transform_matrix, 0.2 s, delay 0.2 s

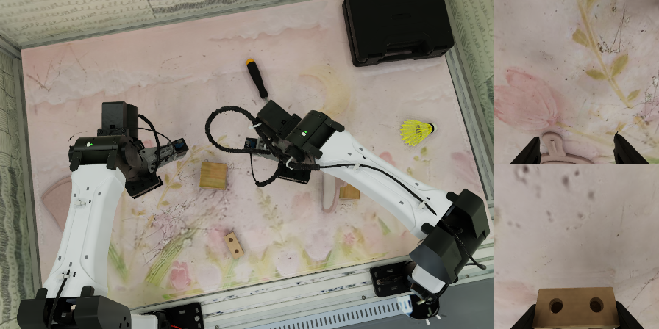R 313 -71 69, -1 -4 -100, 92 -40 1, 59. L 350 271 82, 1 7 -100, -95 -30 -3, 60. Camera 216 59 832, 14 -3 -99, -19 -98 0
right matrix: 0.402 0.916 -0.007 0.313 0.915 -0.402 -0.038 -0.071 -0.038 0.009 -0.999 0.069; gripper: 0.059
left matrix: 0.300 -0.954 0.015 0.350 -0.952 -0.299 0.068 0.271 -0.061 -0.034 -0.998 0.082; gripper: 0.060

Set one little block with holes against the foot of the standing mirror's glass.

right matrix: 0.326 0.940 -0.103 0.275 0.903 -0.342 -0.260 -0.083 -0.280 -0.008 -0.960 0.055; gripper: 0.019
left matrix: 0.364 -0.925 -0.109 0.354 -0.880 -0.380 0.285 0.336 -0.305 -0.007 -0.952 0.065
